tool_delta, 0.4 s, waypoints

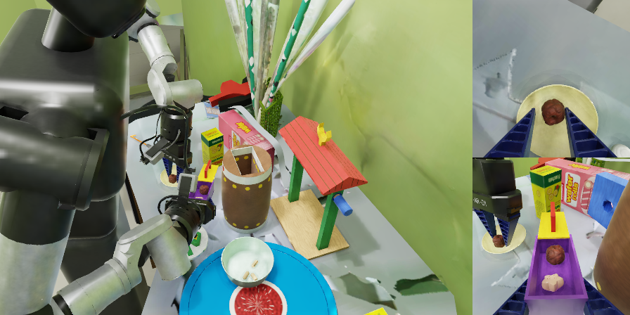R -100 771 695, 15 40 90, 99 1 -16, 52. L -194 822 827, -16 97 -20, -77 0 63, 37. Camera 851, 0 67 75, 100 0 0

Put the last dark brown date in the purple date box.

R500500500500500500459 L500502503500500500479
